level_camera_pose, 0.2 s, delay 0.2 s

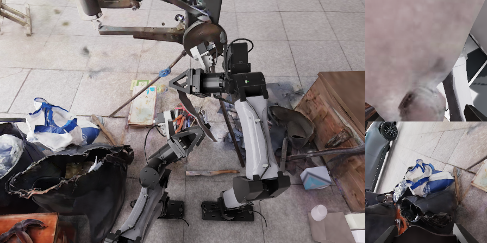R -12 513 439, -91 34 24, 42 79 45, 64. L 57 550 307, 74 -60 30, -33 -72 -61, 84. Camera 933, 0 86 52, 100 0 0
R497628360409534524542579545064 L514637327574440530467428439084

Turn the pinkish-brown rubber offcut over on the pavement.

R500638361412540526548570553058 L507643326572443540474425439084
